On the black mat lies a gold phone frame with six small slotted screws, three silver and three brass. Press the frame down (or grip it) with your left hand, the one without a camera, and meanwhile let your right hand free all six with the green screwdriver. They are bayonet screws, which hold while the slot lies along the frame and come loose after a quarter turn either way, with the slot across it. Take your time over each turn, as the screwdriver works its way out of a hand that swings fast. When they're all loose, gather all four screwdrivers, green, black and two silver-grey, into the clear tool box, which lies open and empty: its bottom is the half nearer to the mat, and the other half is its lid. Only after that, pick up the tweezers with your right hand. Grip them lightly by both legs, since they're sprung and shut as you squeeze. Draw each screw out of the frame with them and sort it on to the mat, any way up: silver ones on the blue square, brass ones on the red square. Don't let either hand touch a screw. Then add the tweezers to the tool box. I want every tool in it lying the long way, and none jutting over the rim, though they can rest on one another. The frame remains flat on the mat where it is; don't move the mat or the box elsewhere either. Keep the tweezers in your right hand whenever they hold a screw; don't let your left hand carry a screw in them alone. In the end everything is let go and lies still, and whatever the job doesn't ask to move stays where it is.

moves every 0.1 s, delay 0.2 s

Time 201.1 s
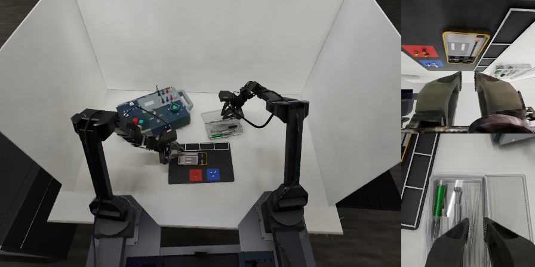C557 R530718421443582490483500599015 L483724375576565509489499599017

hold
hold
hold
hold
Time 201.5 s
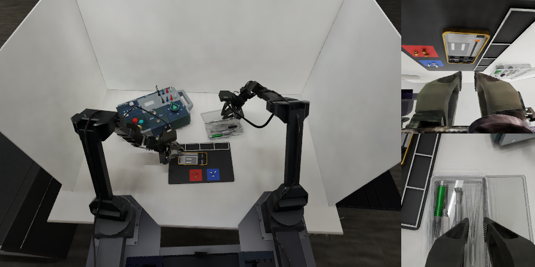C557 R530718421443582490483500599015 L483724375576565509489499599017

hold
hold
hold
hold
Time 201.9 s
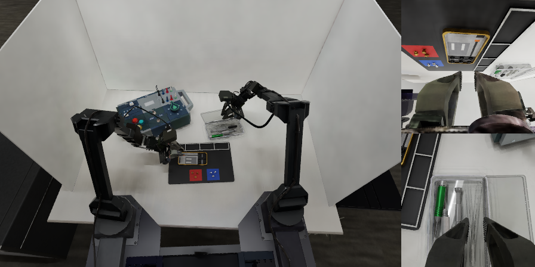C557 R530718421443582490483500599015 L483724375576565509489499599017

hold
hold
hold
hold
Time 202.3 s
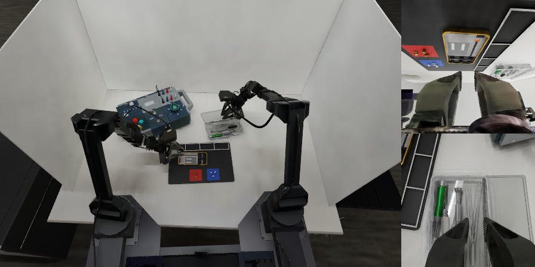C557 R530718421443582490483500599015 L483724375576565509489499599017

hold
hold
hold
hold
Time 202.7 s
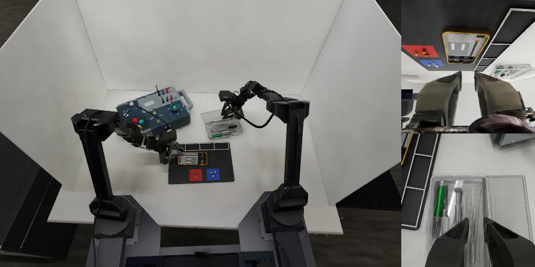C557 R530718421443582490483500599015 L483724375576565509489499599017

done
